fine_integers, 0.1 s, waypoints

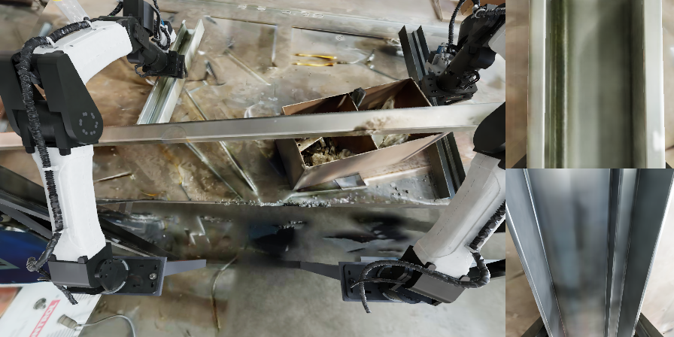R 461 -500 45, 5 -22 -97, -2 -98 22, 61. L 591 264 19, 45 -13 -88, -15 -99 7, 72. Camera 49 -3 551, 37 1 -93, 2 -100 0
46132,-50025,4546,29179,-144,761,6066,59103,26440,1897,29496,-1999,7151,7202

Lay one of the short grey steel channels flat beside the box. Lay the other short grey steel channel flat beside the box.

44482,-50281,1995,28983,-252,-789,2024,59679,27817,875,30123,-1692,7613,3056
